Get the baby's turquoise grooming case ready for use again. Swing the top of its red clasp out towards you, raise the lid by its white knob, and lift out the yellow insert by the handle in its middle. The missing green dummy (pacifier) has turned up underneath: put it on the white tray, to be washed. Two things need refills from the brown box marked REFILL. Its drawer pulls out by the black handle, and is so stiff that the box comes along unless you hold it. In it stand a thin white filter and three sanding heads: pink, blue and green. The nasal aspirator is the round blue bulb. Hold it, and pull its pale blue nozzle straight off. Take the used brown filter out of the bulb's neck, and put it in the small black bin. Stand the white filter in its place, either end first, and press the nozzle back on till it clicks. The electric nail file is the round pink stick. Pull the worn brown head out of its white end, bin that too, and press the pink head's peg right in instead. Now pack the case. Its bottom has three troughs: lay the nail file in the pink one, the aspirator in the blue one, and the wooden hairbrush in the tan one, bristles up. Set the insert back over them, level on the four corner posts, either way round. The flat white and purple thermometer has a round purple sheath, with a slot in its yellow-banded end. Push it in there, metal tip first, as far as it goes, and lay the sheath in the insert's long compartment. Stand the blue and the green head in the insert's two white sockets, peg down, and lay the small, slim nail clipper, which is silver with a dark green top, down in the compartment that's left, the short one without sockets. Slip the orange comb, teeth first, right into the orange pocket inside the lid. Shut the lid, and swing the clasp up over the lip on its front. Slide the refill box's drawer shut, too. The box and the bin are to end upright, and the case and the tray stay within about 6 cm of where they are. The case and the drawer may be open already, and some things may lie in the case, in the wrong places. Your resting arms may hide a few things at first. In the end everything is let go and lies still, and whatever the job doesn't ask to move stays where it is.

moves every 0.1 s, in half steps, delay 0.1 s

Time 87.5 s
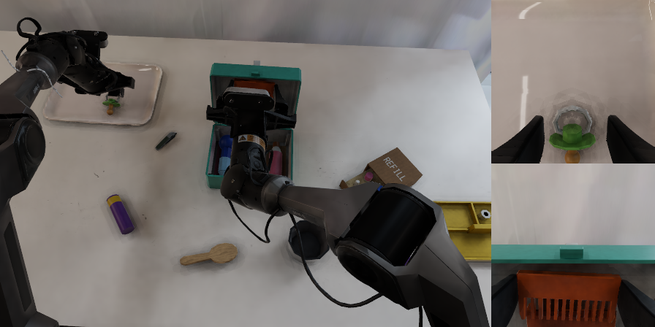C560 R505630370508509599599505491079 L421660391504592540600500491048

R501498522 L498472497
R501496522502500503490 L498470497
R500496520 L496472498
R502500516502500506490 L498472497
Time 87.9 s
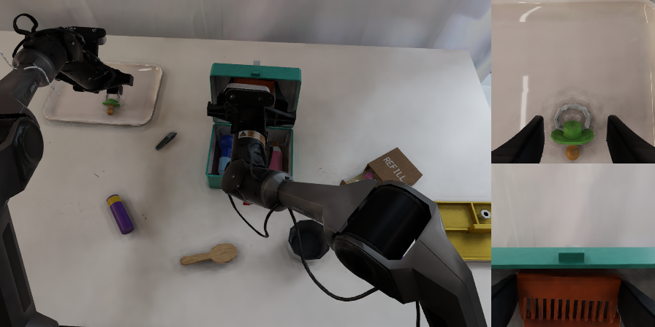C560 R505631372508509599599505491079 L420658391504592540600500491048

R502502513500500507490 L496472495
R503502510500500507490 L495474496
R507502510500500507490 L496478498
R510506507499500508490 L496482498
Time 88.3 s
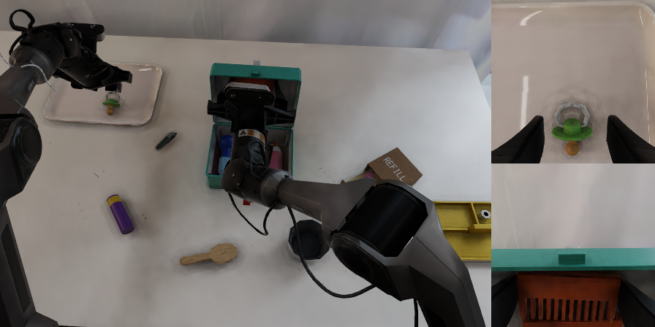C560 R505631373508508599599506491079 L420656391504592540600500491048

R515506506498500507490 L496486498
R516508505496500505490 L496486498
R515510504496500501490 L496486498
R514514502493500498490 L496488498
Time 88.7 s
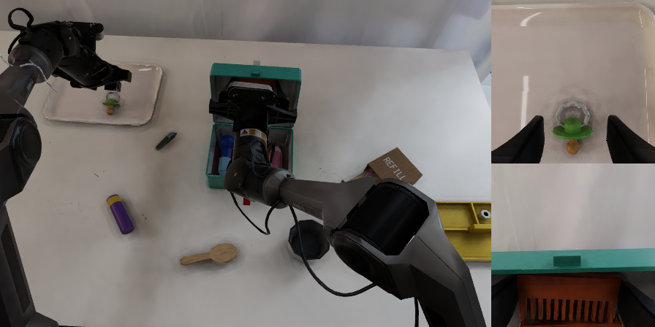C560 R506631374508508599599508492079 L420655391504592539600500491048

R510516503492500493490 L499492498
R505520504492500489490
R502524503489500488490
R500526503490500490490
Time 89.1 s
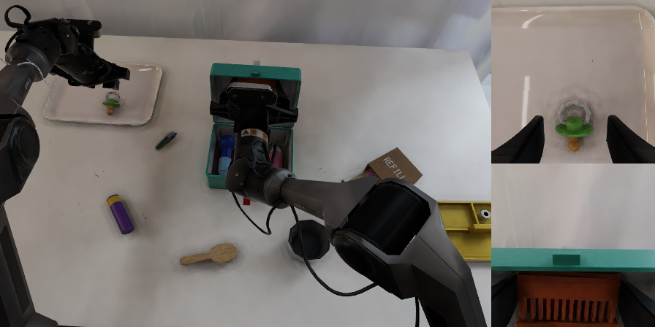C560 R506631374508508599600503492079 L420653391503592540600500492048

R497530502489500496490
R494534502487500500490
R494536502486500501490
R496534501487500502490
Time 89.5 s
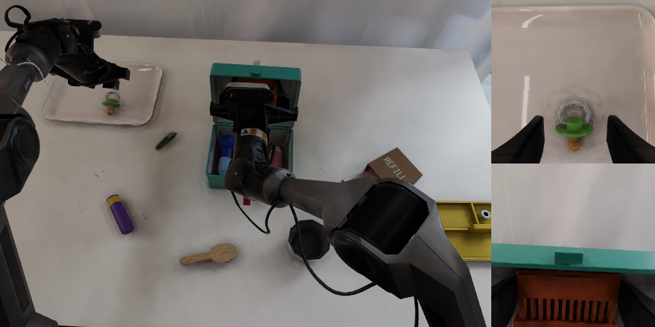C560 R506632374509509599600499491079 L420653391503592540600500492048

R496534501488498501490
R497532500488498501490
R496532498490498503490
R496532498490498503490
R497530500491498502490
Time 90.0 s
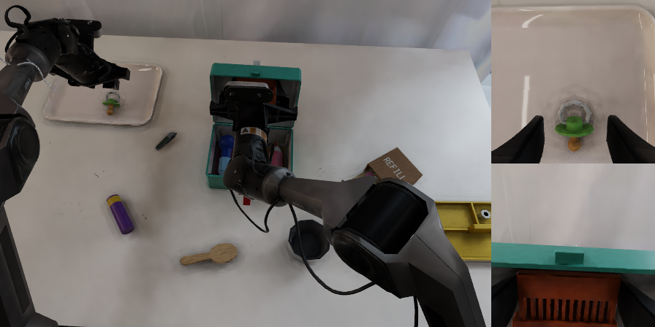C560 R506632375509511599600499491079 L420653391503592540600500492048

R499526498493498500490
hold
R502488499
R502488499
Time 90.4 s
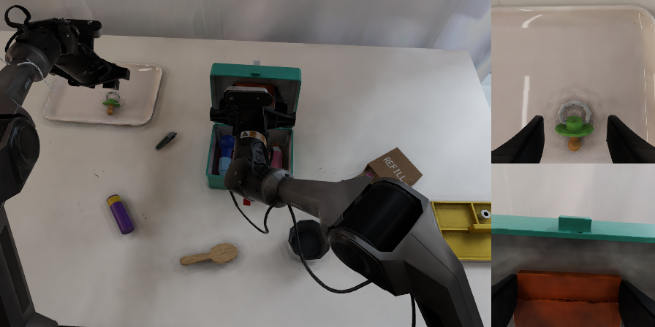C560 R505638374508516598600499492079 L420653391503592540600500492048

R502490499
R502490499
R500490500
R501490502
R501492502
R501492502
R500492500
R500492500
R501492502
R501492502
R500494500
R500494500
R500494500
R500494500
R498496501
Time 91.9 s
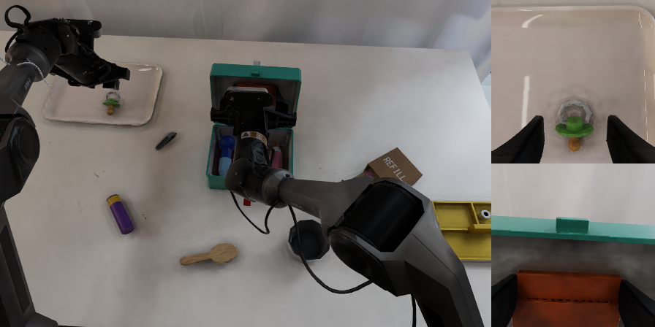C560 R506638374508516598600499492079 L420653391503592540600500492048

hold
R498498501500500500519 L513476490498500501486
R498498501500500500519 L527450482497498502486
R498498501500500500515 L535432474495498504493
L531450482
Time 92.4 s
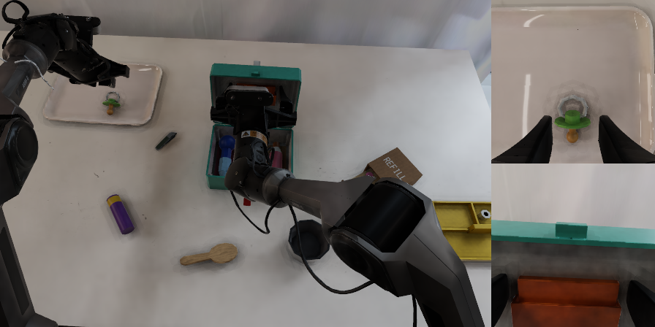C560 R506637374508515599600499492096 L421649389502592539600501493035

R496500475 L537452480
R494498449 L542452473498498504500
R494496429 L549446466496496505500
R498502447 L538464474
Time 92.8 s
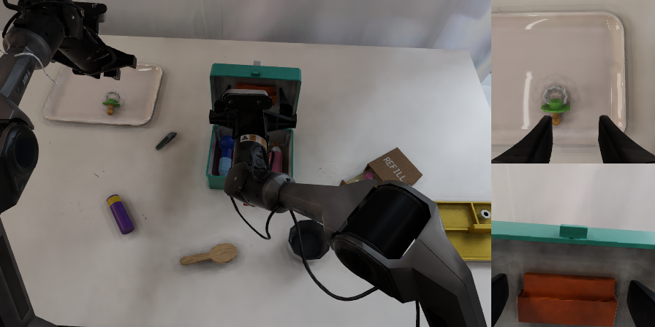C560 R505635370508514599600498493096 L428639386500592538600503493035

R508506451492498503500 L544480469
R519508448488494504500 L557490462
R527510440485490504500 L565492454497498502500
R516512455488492504500 L550494470
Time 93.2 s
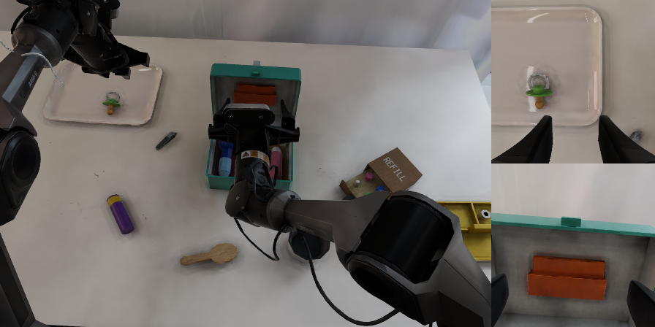C560 R506633361505517598600498495096 L436634380498593537600504494035

R516516465485486504500 L553498470
R524518469481482504500 L556502465500498503500
R533520468476478505500 L566504458
R530518480481484504500 L552502473
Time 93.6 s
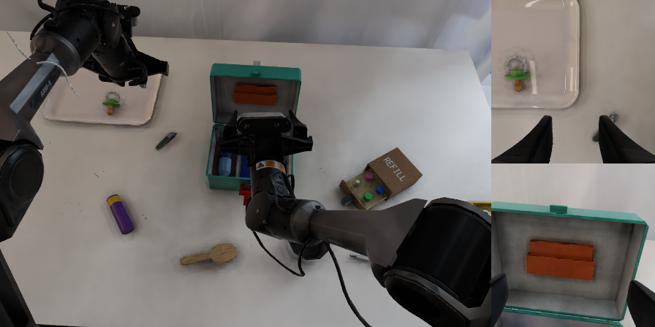C560 R510633354497524597600500503096 L445634373496593535600506495035

R533520480479486506500 L554502475504498502500
R538520474476486508500 L558502471
R548522467472484509500 L568502464
R536520475479488506500 L555502474
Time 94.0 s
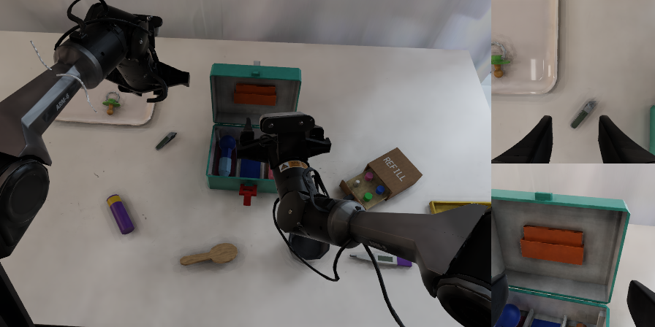C560 R515634351488533594599505511096 L455634367494593536600508496035

R538522474478490507500 L555502474504498499500
R546522468475490506500 L560502470
R556524461469490508500 L568502464504496502500
R540522470475492506500 L554502472
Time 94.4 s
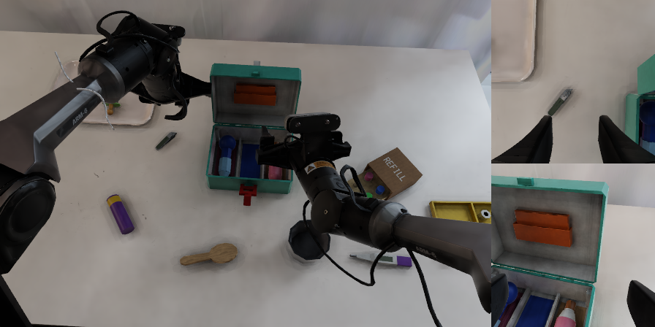C560 R522635346481542588598511516096 L465634362494593537600508497035

R545524466474494505500 L551514472500498503500
R553524460471496504500 L554526465495498506500
R567526452466496505500 L559534458493496508500
R547524462474498505500 L543532468493498508500
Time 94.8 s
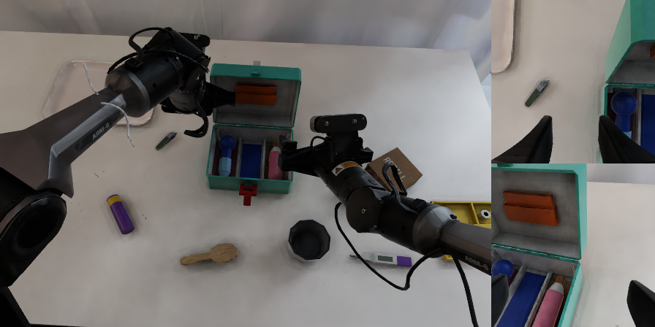C560 R530635342476552582597516518096 L475634356492592538600509497035

R548524461473500500500 L535548474490498507500
R558524457470502497500 L535564476487498510500
R570526450465502496500 L540578473484496512500
R550524460472502496500 L532562479487498510500
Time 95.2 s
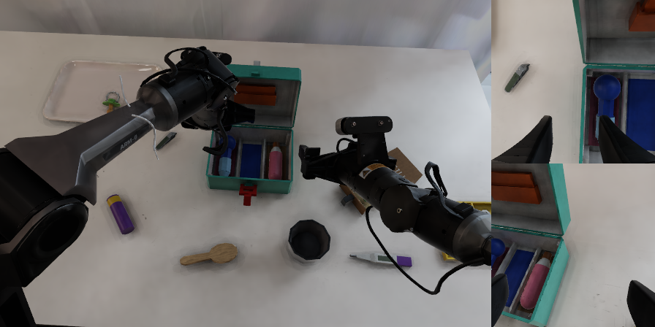C560 R539636336475562574597519516096 L482640351489594534599512498035

R547524460472504493500 L528562481487498510500
R553524458470506490500 L527568482486498511500
R564524452466510488500 L530582480484498512500
R550520463474508489500 L521564482487500510500
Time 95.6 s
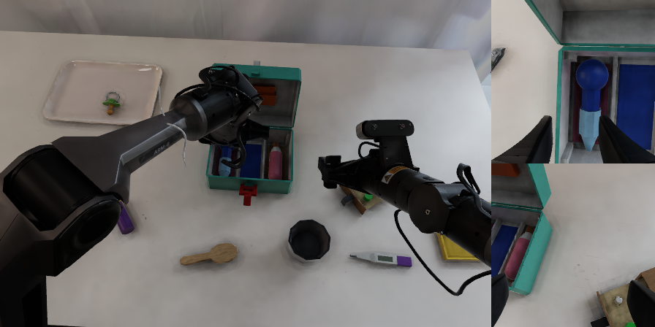C560 R548638330478573565598518513096 L488650348485595528599516497035

R549514468476508488500 L510540487492498506500
R548510471476510488500 L504518495495498504500
R550510470475510486500 L502510499
R538510474480508490500 L500512497
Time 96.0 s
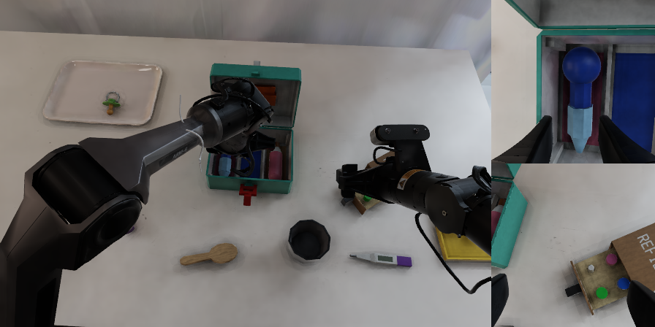C560 R555640325486582556599512507096 L490655347482595525598519497035

R533508478483508490500 L499514496
R530506480486508491500 L499512496
R530506483486508491500 L500508497
R526506485487508492500 L502504499
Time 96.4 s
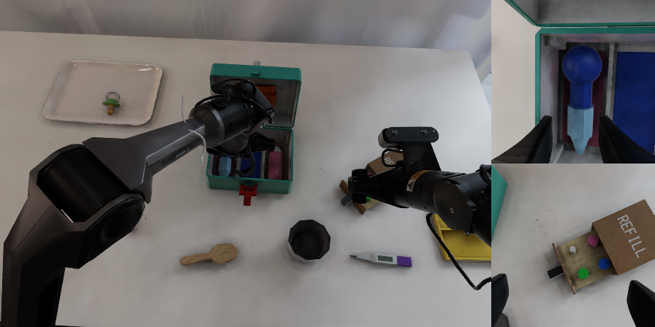C560 R560641321493586550600506504096 L489656347481595523598520497035

R522506486487506492500
R520506487490506493500
R522506486490506493500
R520506487490506493500
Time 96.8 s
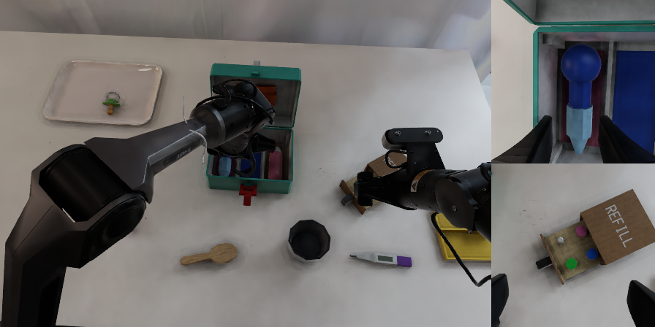C560 R563641320497589546600501503096 L490657347481595523598520497035

R516504491492506496500
R511504494494506499500
R506504495496506501500
R505504496496504501500
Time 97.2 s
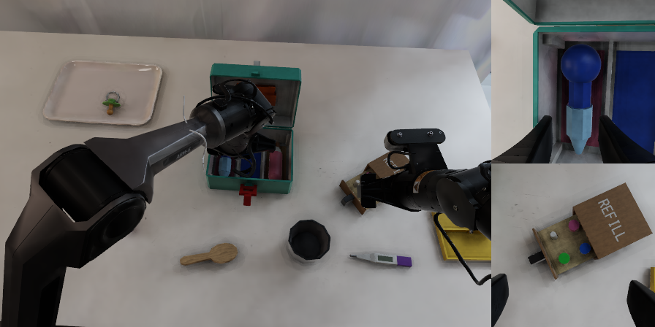C560 R565641319500590544600499502096 L490657347481595523598520497035

R505504496496504501500
R505504496496504501500
R503504498
R500504497
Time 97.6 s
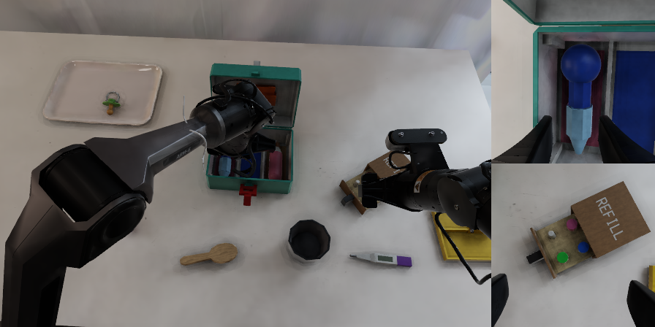C560 R565641319500590544600499501096 L490657347481595523598520497035

hold
hold
hold
hold
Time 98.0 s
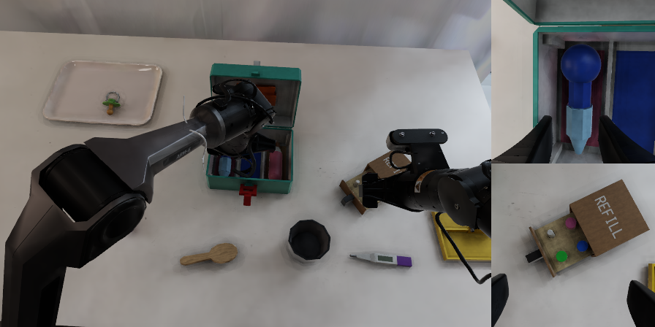C560 R566641318501590543600499500096 L490657347481595523598520497035

hold
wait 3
L498516501496500501500
L498530504493500500500
L496536505490502500500
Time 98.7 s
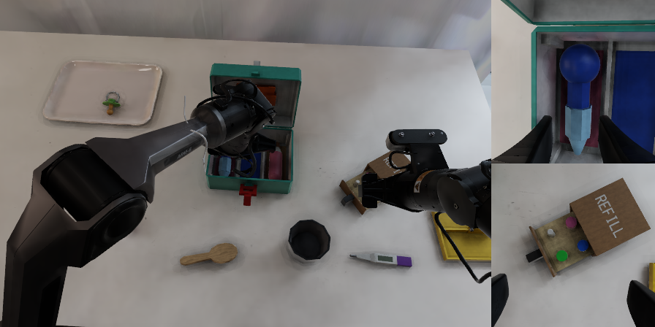C560 R566642318501590543600499500096 L490658347481596522598520497035

L495530504491502502500
L493524508
L493518508
L493518508
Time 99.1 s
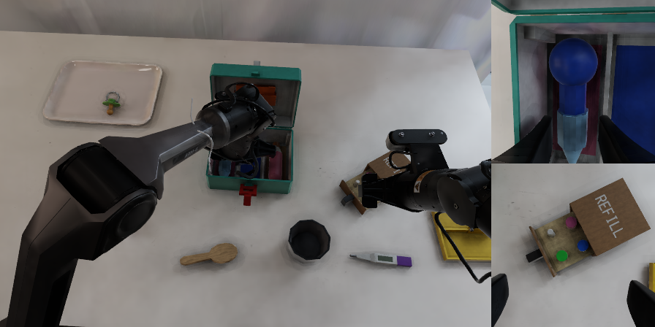C560 R566642318501590543600499500096 L490663346480596518598521496035

L495518506
L495518506
L495522506
L496518508
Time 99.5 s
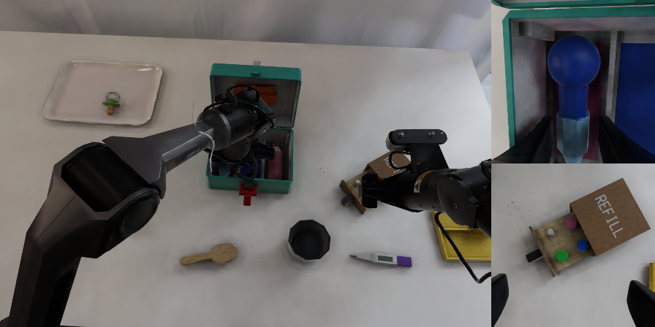C560 R566642318501590543600499500096 L490665346480596517598521496035

L495512506
L495506506
L495504506
L495504506
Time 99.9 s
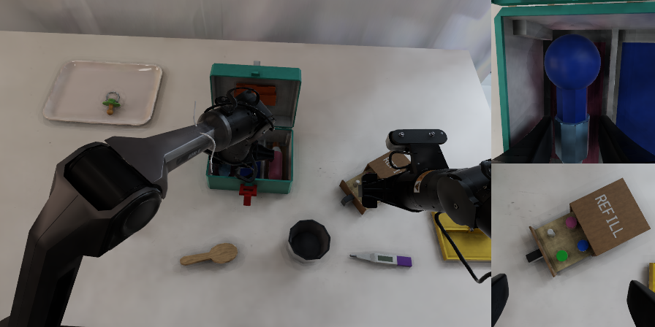C560 R566642318501590543600499500096 L489667346480596517598521496035

L495504506
L496502505
L498500504
hold
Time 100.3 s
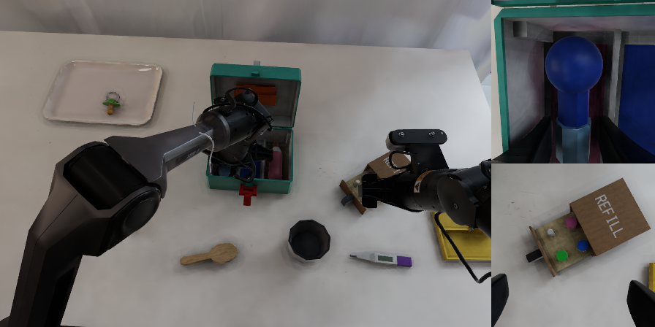C560 R566642318501590543600499500096 L489667346480597517598521496035

hold
hold
L498500501500502500465
L498500501500500500465
L500500500500500500475
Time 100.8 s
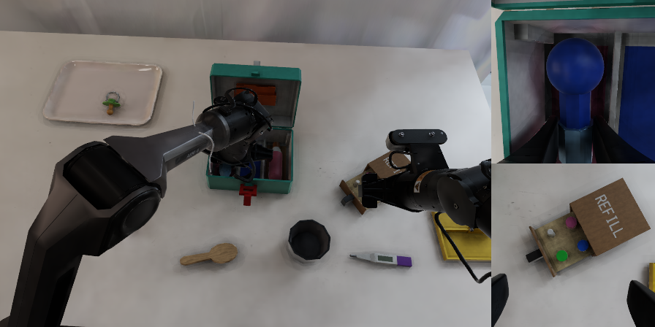C560 R566642318501590543600499500096 L489667347480596517598521496026

L500500500500500500475
L500500500500500500475
L500472500
L499444498
L500406500506500495490
L503374500514500489490
L503400500513498490490
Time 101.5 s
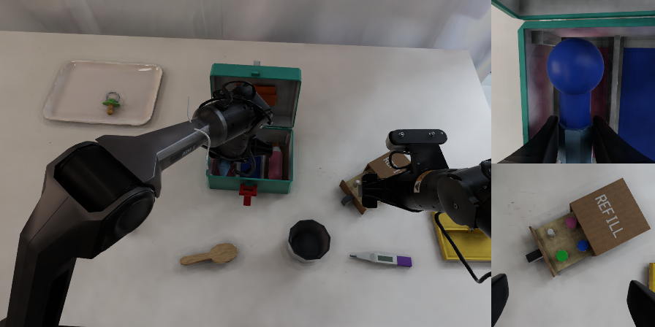C560 R566642318501590543600499500096 L489660347481596519598520495026

L502442499508498494490
L499478496
L499490496
L501490494
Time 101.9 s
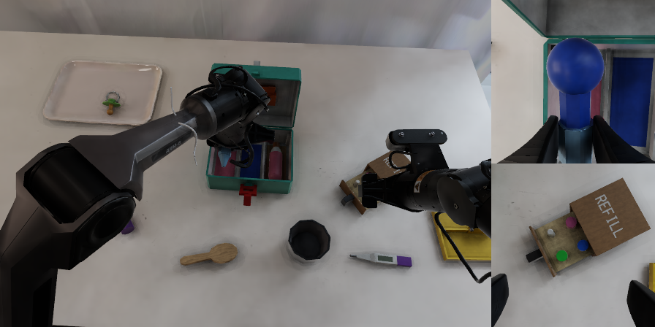C560 R565642318501590543600499500096 L489651348485596524599517496026

L499490496
L499490496
L500492497
L502494499
hold
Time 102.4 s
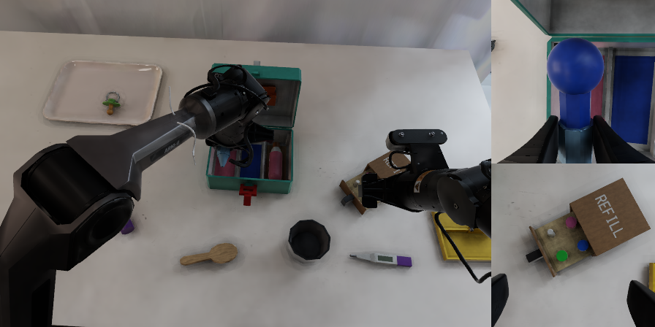C560 R565642318501590543600499500096 L489650347484596523598517496026

hold
hold
L492484493504486492490
L485472484508474487490
L476468475508464481490
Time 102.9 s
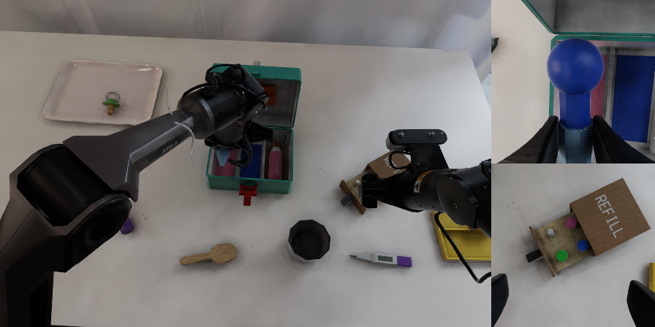C560 R565642318501590543600499500096 L488649346484596524599516500026

L473474470508460481490
L466486465504458482490
L462498459501456484490
L456506455496456485490
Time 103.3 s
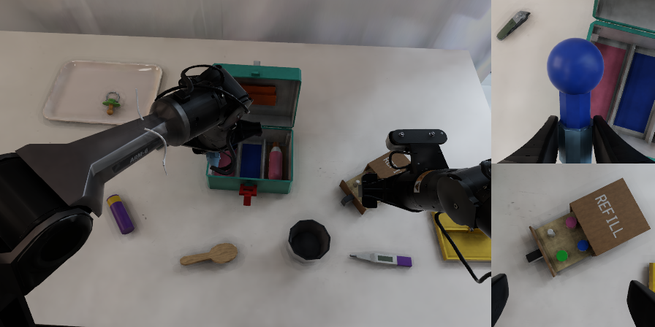C560 R565642318501590543600499500096 L482643340486596524597508522026

L458508454496456485490
L457510452496454485490
L457510452496454485490
L459520456496454485490
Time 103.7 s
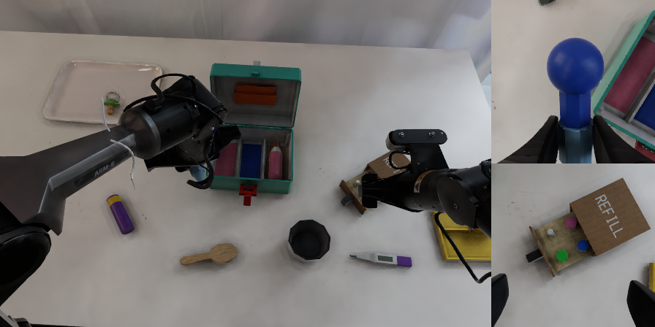C560 R565642318501590543600499500096 L474643332486597519589503546026

L460528457496456485490
L468552464499458486490
L473570470499458486490
L484562482502468489490
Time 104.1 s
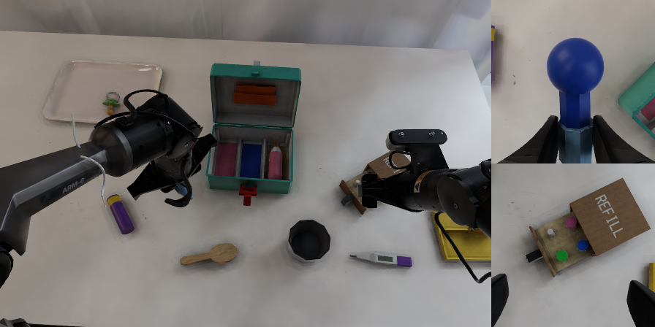C560 R565642318501590543600499500096 L467648324488598515575499566026

L493560490501480492490
L500558497502488493490
L500560500501492494490
L497558500499494498490
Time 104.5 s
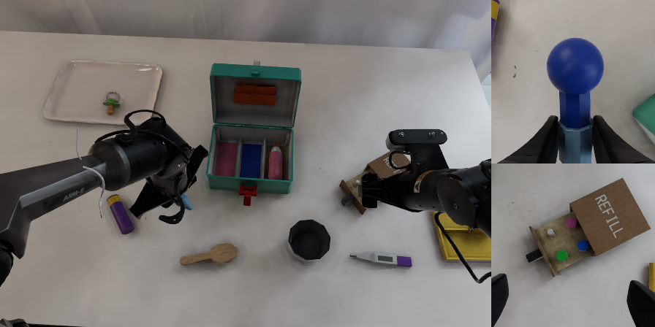C560 R565642318501590543600499500096 L465656322490598515567495574026

L496550498
L497536500
L497532500
L499532498
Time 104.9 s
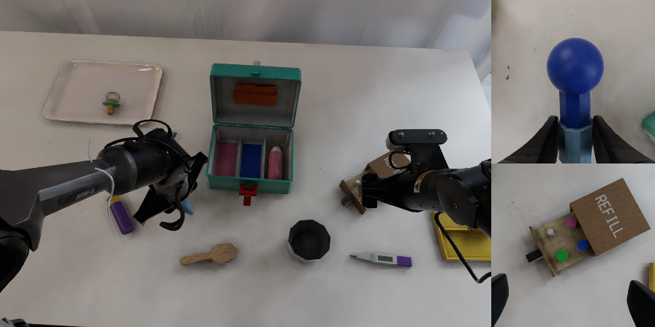C560 R565642318501590543600499500096 L465662322490598516565494576026

L498534497
L498536497
L498534497
L498532497
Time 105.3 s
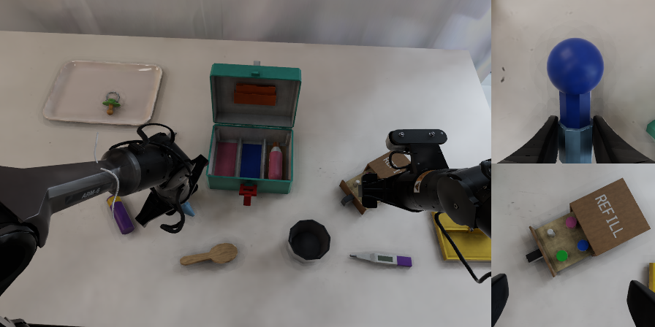C560 R565642318501590543600499500096 L465664322490598516565494576026

L498526497
L498522497
L498518497
L498518497
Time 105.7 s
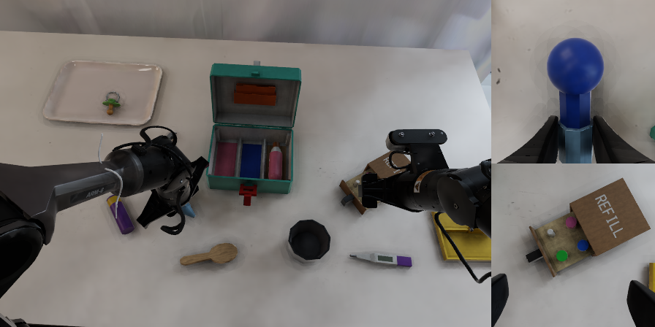C560 R565642318501590543600499500096 L465666323491598516565494576026

L496518495
L496516495
L498512497
L499508498
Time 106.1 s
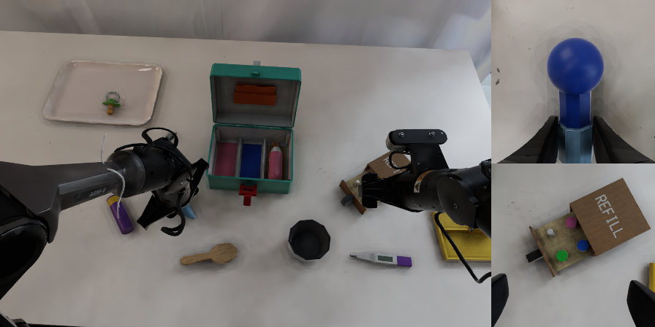C560 R565642318501590543600499500096 L465667322490598515565495576026

L499504498
hold
hold
hold
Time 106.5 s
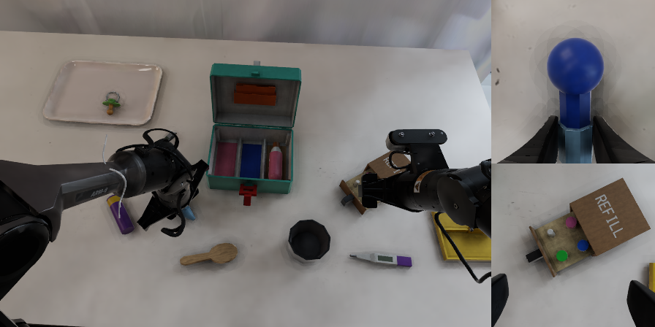C560 R565642318501590543600499500096 L465668322490598515565495576026

L500500500499500498514
L500500500499500498514
L500500500500500500511
hold
hold
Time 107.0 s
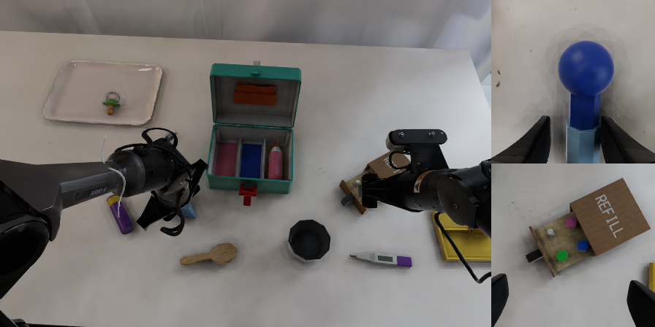C560 R565642318501590543600499500096 L464668322490598515565495576038

hold
L503460498
L503422498
L522400506501516494500
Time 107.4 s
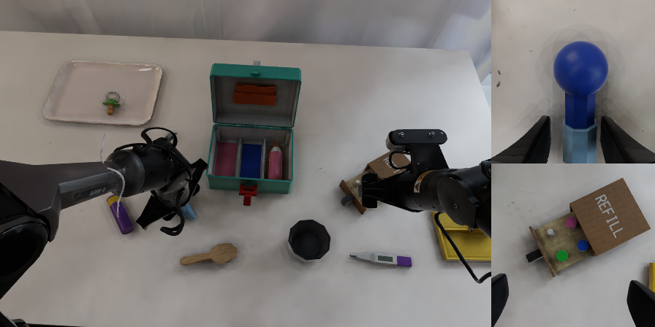C560 R565642318501590543600499500096 L464666322490598515565495576038

L541398514501530492500
L558424521501542492500
L569444526503546490500
L550466517501532494500
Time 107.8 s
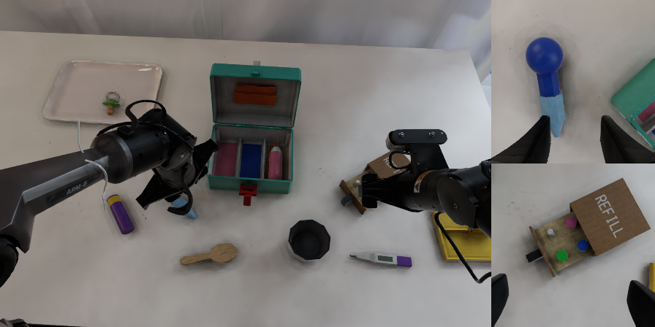C560 R565642318501590543600499500096 L471652326498598517575490565038

L554484519499530496500
L563494520499530496500
L564496522499530496500
L571494524501534494500
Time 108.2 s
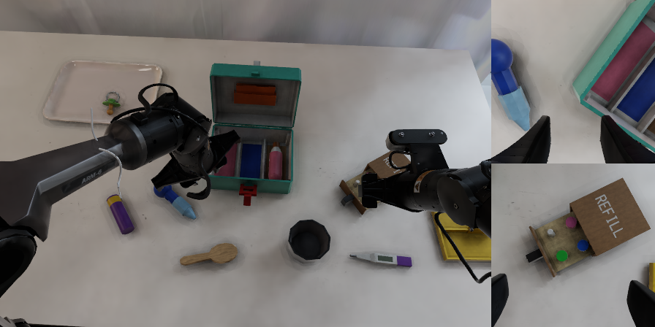C560 R565642318501590543600499500096 L481649331505598518585486551038

L575494526501536494500
L568494524499532496500
L571494524500532493500
L575494526500534493500
